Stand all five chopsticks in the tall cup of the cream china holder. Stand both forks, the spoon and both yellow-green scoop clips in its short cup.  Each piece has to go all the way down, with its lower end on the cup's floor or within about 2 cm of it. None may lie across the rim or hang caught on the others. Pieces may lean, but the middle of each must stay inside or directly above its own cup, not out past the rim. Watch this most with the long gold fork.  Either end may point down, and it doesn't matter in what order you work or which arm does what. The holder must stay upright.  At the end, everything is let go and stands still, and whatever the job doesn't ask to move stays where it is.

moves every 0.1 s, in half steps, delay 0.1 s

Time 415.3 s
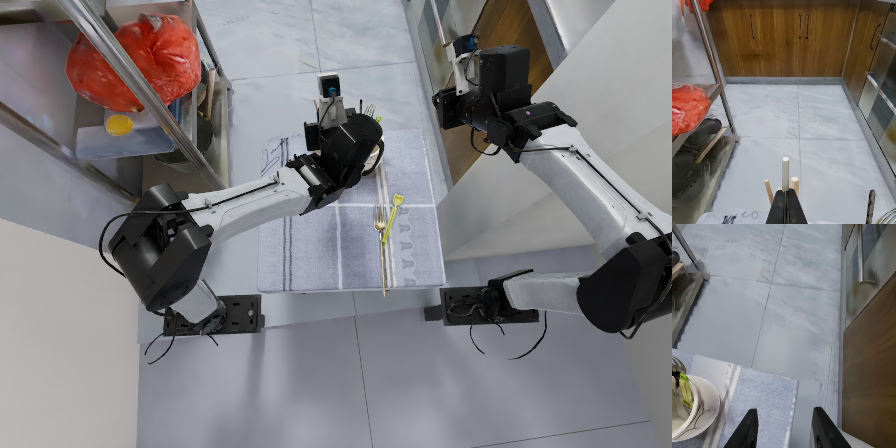C573 R556649368477566571595501530036 L495648360479521596598503520003

L510548503504500492498
L510538503504498494498
L508534500
L506534500
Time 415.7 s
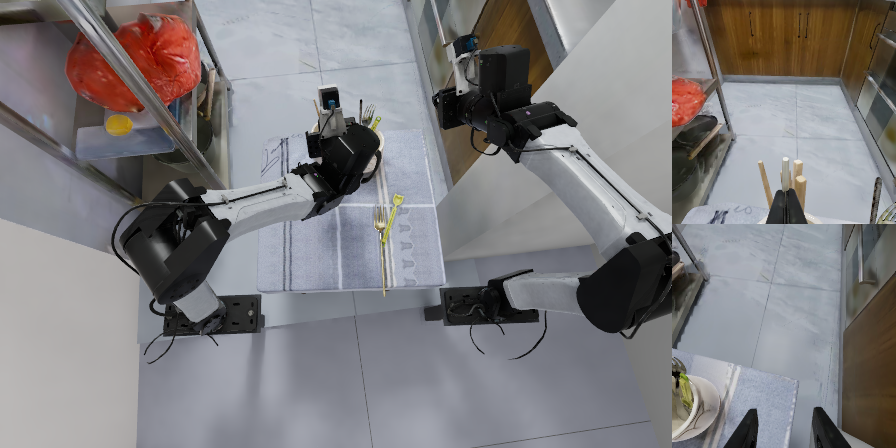C573 R556649368477566571595501530036 L496651361480520596598500520003

L504530498500500500516
L502526500500500500516
L505518490500500500514
L507510482
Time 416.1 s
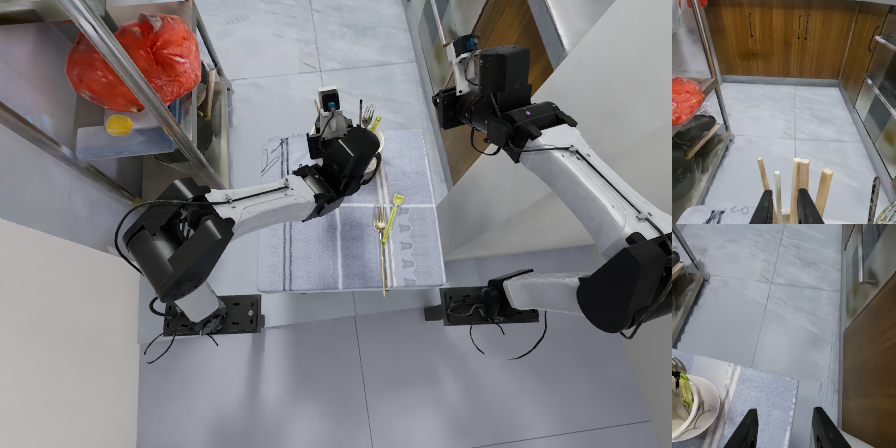C573 R556649368477566571595501530036 L496652361480519596598499520018

L510500471493504510500
L508490462489510519500
L505480450482518533500
L508470442479526543500
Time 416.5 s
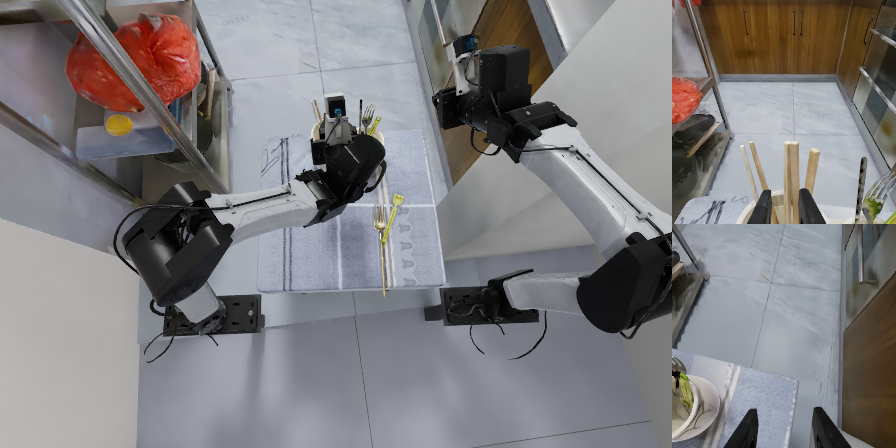C573 R556649368477566571595501530036 L498651356483521596599505516019

L514478433473536554500
L521492427468544566500
L525506425465548572500
L529510424465552574500
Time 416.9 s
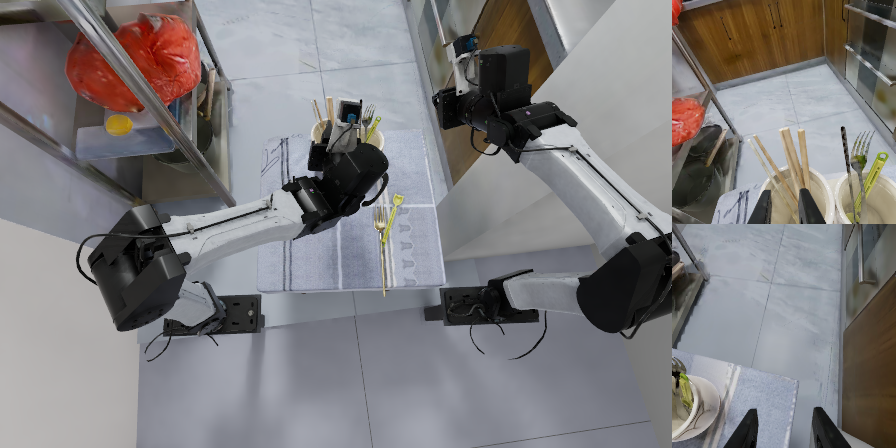C573 R556649368477566571595501530036 L501646345494529596595530496019

L531510426465554572505
L533510424467556572505
L531512424470556570500
L531518422470558570500
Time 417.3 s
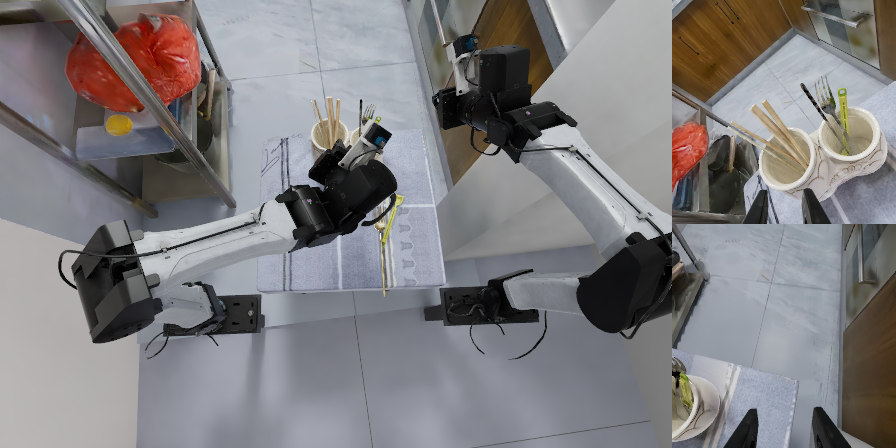C573 R556649368477566571595501530036 L506646334507543590575557467023

L529522422472560568500
L527524422472560566500
L527526422472562564500
L529528422472564562500
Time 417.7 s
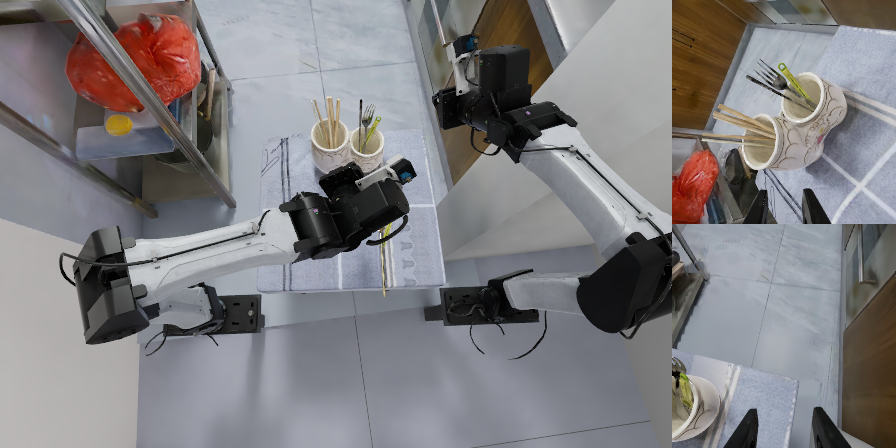C573 R556649368477566571595501530036 L512649323515558580542570442023

L529536424474564561500
L531546424474566563500
L531554424472568562505
L531554424472570560505
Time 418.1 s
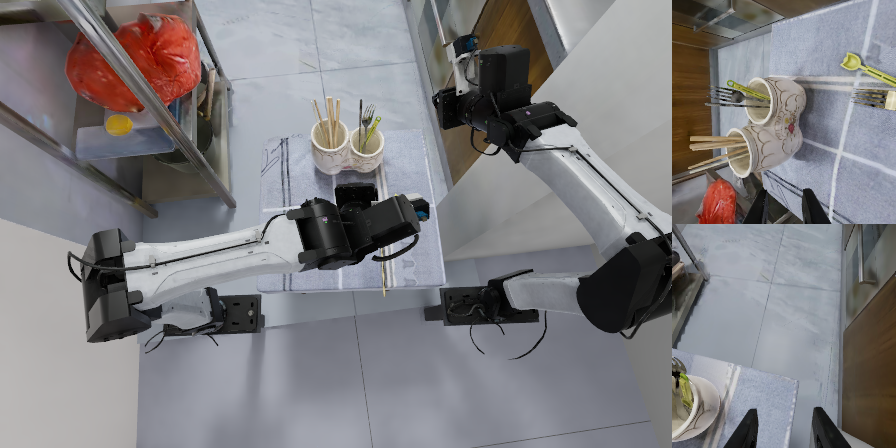C573 R556649368477566571595501530036 L517653312521571568502569428025

L529554424472572556500
L529556422473572554500
L529560424471574554500
L529562424471574552500
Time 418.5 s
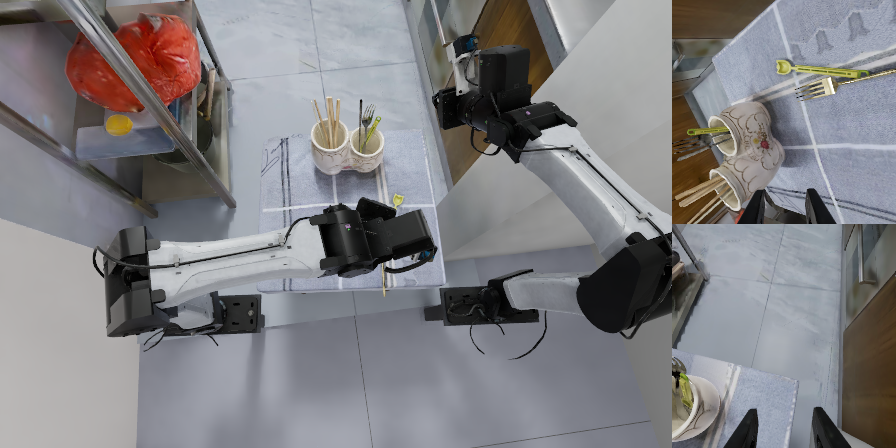C573 R556649368477566571595501530036 L522659302521583552460556427027

L525564427469576550500
L523566427469578548500
L520570429467578544500
L520572429465580542500
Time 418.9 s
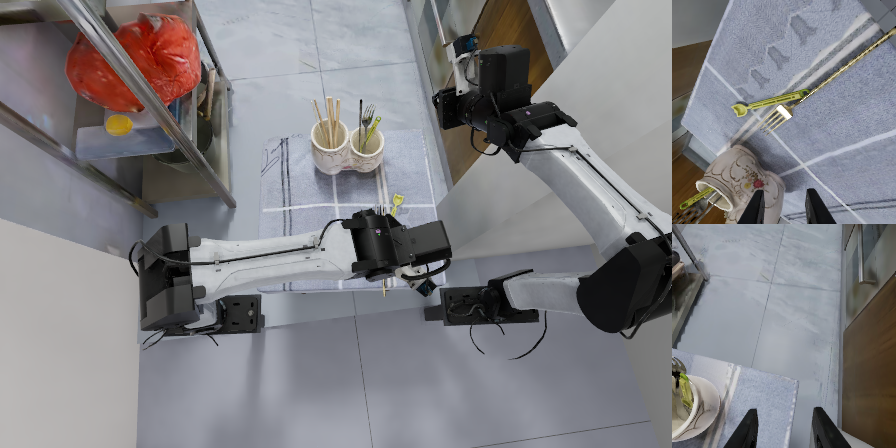C573 R556649368477566571595501530036 L527668294516592535427535442027

L516578433463580540500
L514580435461580540500
L507580444462576534500
L503576450462570532500
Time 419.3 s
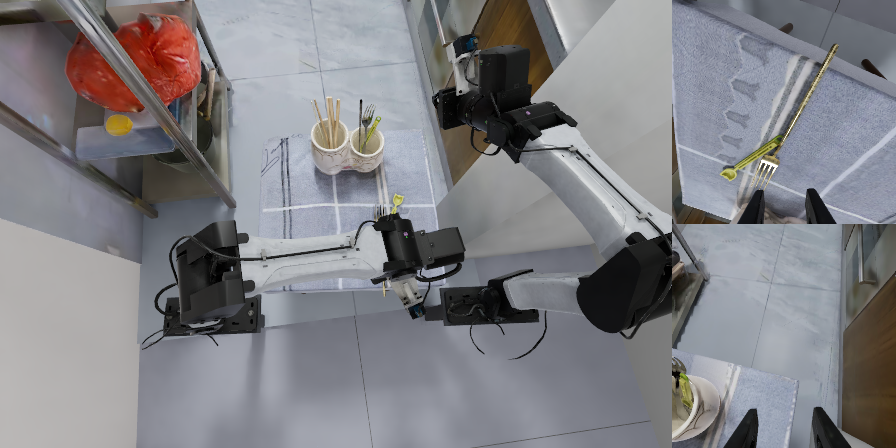C573 R556649368477566571595501530036 L531680287508598517406513469027

L496568462466558524500
L496562470471546520500
L491552477477530513500
L491544483481518509500
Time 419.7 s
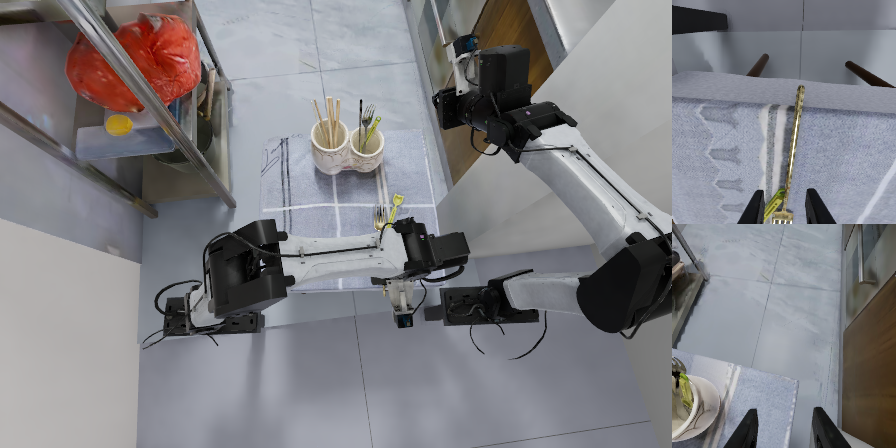C573 R556649368477566571595501530036 L532690283501600505400502492027

L493530486486510505500
L487526487488504507500
L483524487487502509500
L481524487487502511500
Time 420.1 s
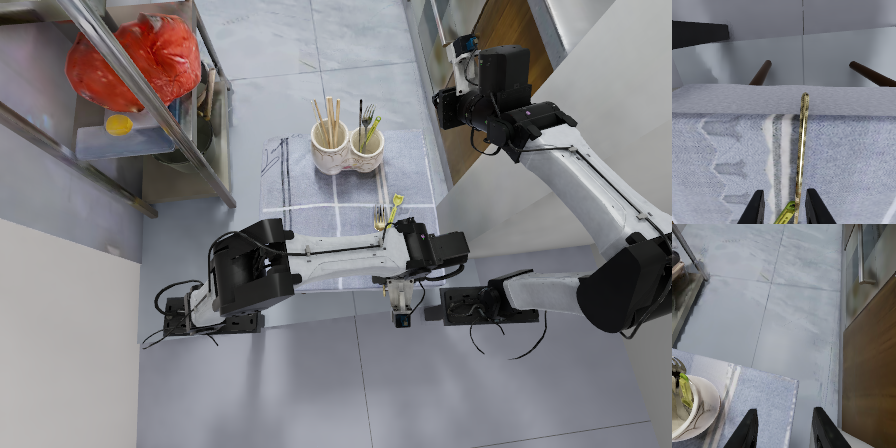C573 R556649368477566571595501530036 L534690283504600504400504496027

L479524487487500511500
L479524489489500511500
L479520489491500511500
L483512491493500510500
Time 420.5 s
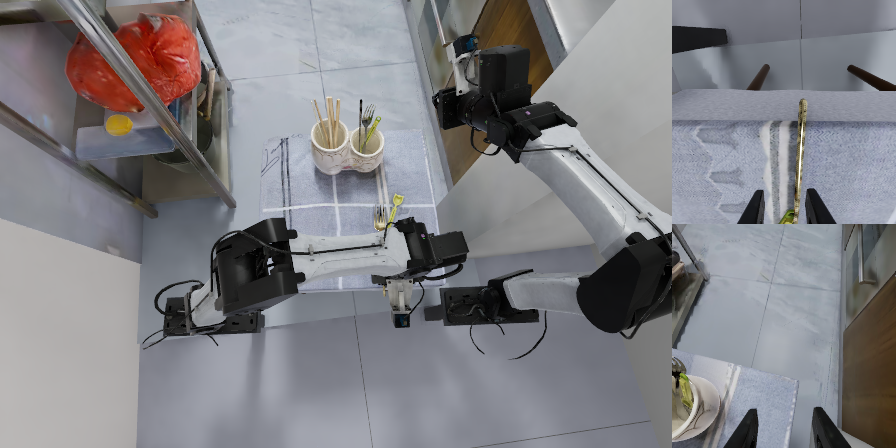C573 R556649368477566571595501530036 L533693282501600501400501496027

L488504493496500506500
L492500498
hold
hold
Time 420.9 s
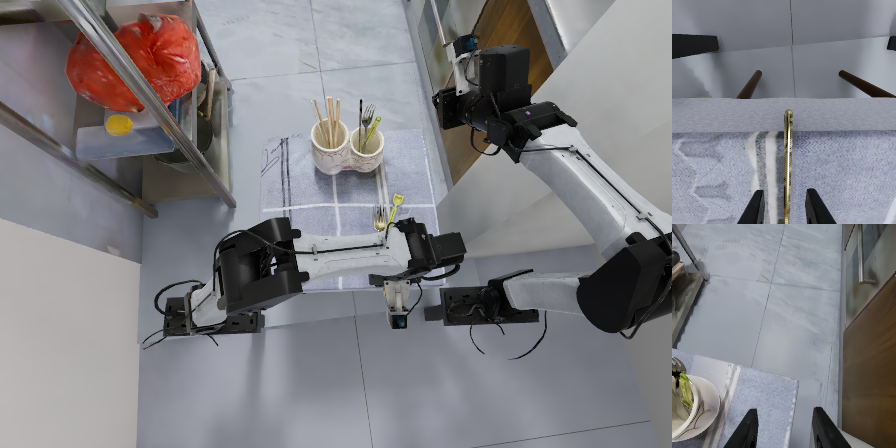C573 R556649368477566571595501530036 L531693281499600499400499496027

hold
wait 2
L500510498
L500520496
L502520496
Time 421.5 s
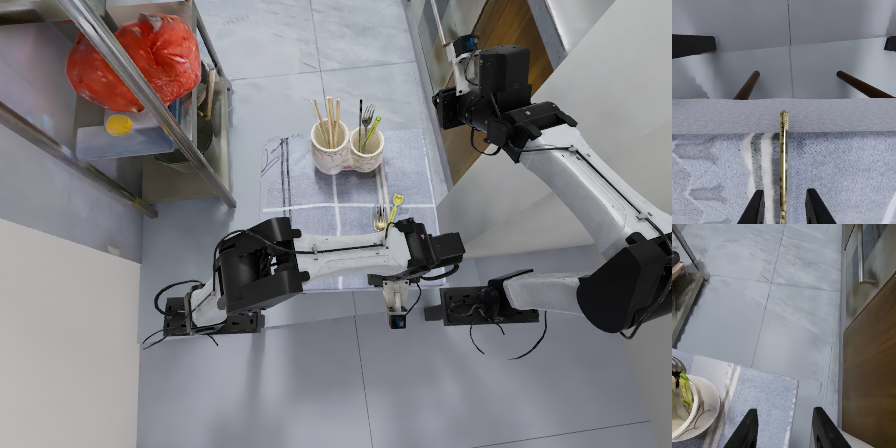C573 R556649368477566571595501530036 L530695281497600498400497496027

L508520497
L514520499502500494500
L512522499502500494500
L512522499
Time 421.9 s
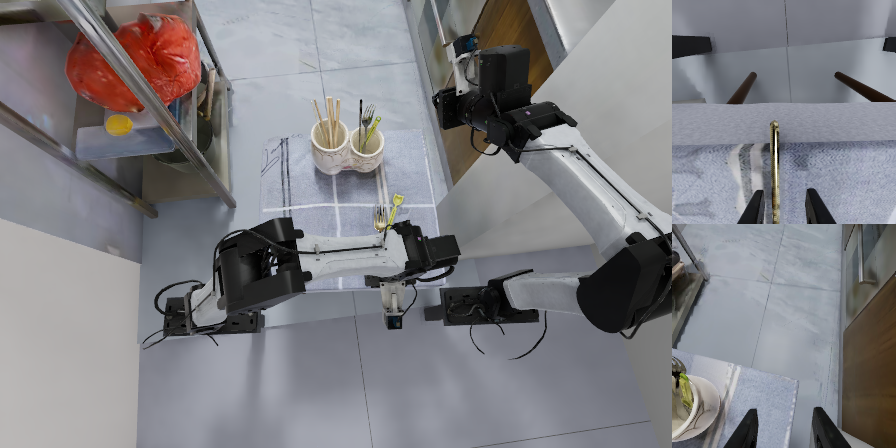C573 R556649368477566571595501530036 L529697280497600498400497496027

L512522499
L514520499
L514518499
L512514499
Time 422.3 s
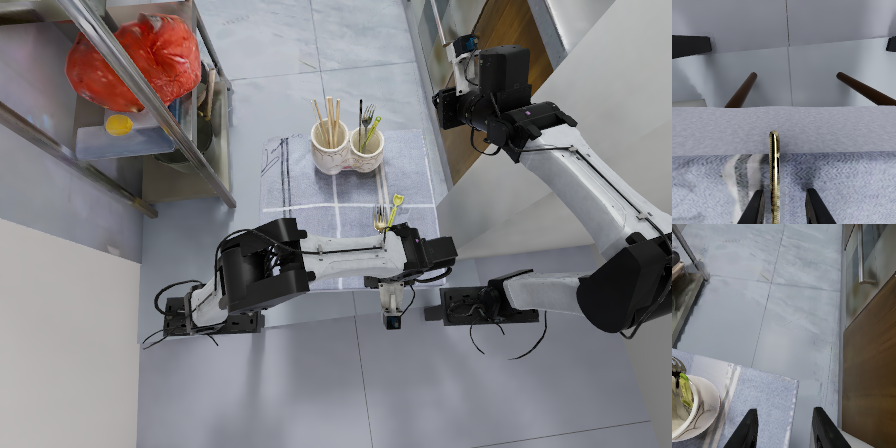C573 R556649368477566571595501530036 L529700281498600498400498496027

L510510499
L510506499
L510506497
L510506499
L510506499
L510506499
L510506497
L510510497502500498473
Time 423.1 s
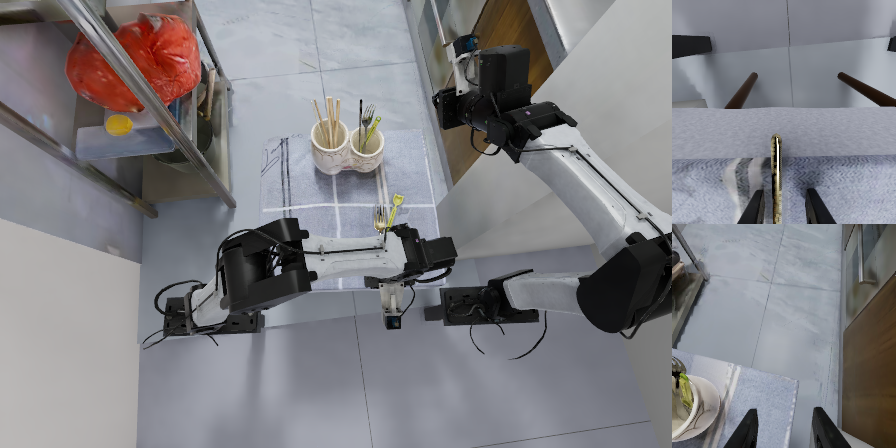C573 R556649368477566571595501530036 L529700281498600498400498496027

L510512499502500498473
L508510499502500498489
L508508499
L508504499
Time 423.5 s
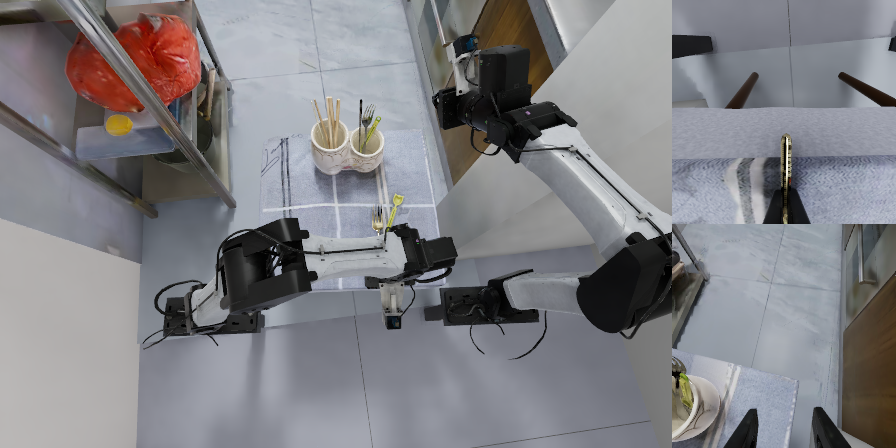C573 R556649368477566571595501530036 L530700281498600499400498496005

L508504499
L506490498
L504476498
L502448500502496494496
L500420500500492492496
L504390506498478476496
L509368515496464462496
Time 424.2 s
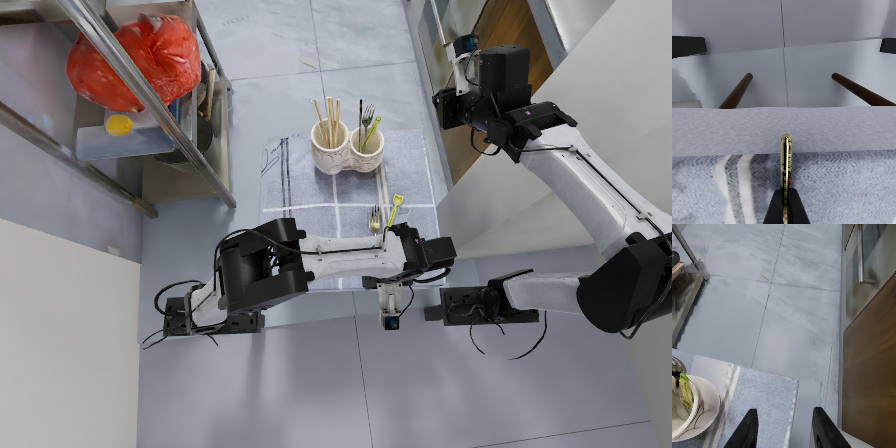C573 R556649368477566571595501530036 L528696280497600498400497494005

L502364530493448449496
L490374539491440447496
L485392547487436445496
L489400553488434441496
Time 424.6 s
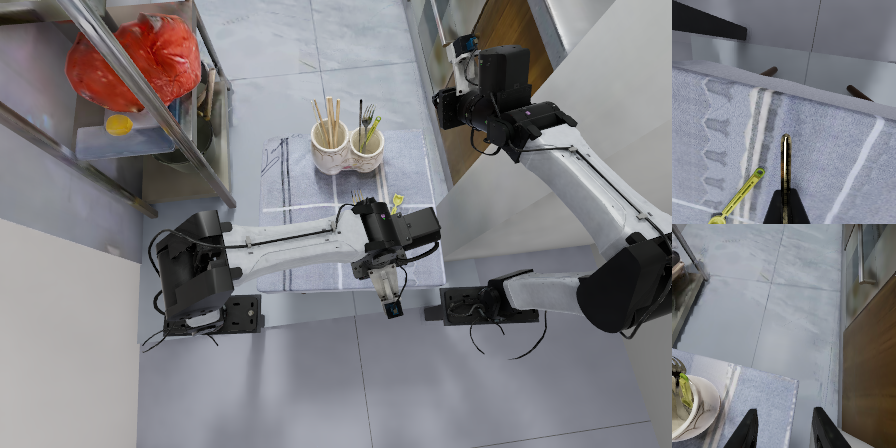C573 R556649368477566571595501530036 L523677286520598497407517467005

L492402560488434437496
L494402566490434435496
R495508488500492496500 L496400572490436433496
R489516477500484492500 L495402578492436433496
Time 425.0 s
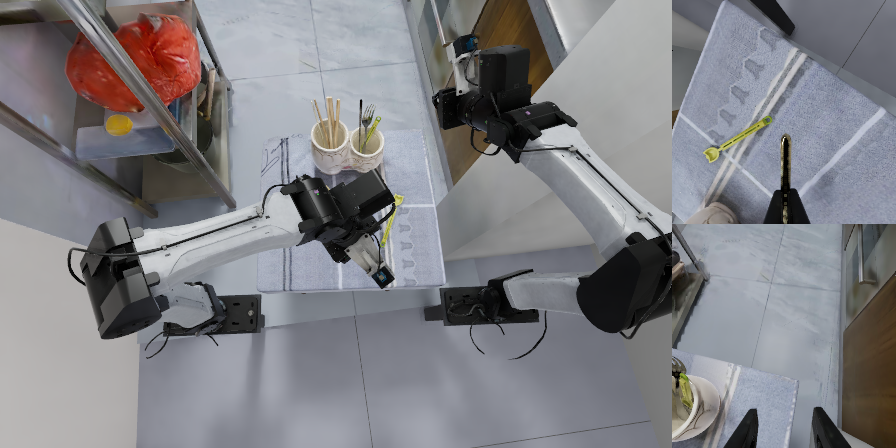C573 R556650368477566571595501530036 L515666296543590502431535437005

R483528459501470486500 L491402582492436433496
R475528444503460480500 L489400585494436432496
R466520430507444476500 L486398589494438430496
R455516419508432472500 L484394593496438430496
